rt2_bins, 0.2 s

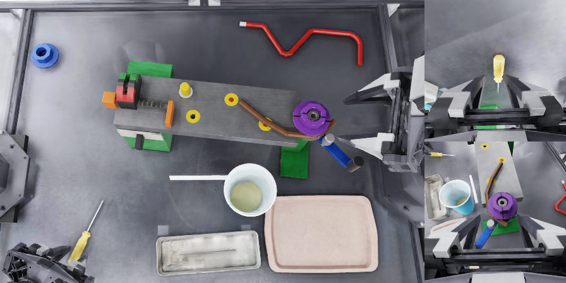R 54 -235 229, 19 77 -61, 97 -25 -2, 57. L -154 248 36, 40 -18 -90, 40 92 0, 31. Camera -151 -22 794, 29 1 -96, 0 -100 -1

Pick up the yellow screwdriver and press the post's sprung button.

0 128 128 128 128 128 128 0 130 127 124 128 128 127 121
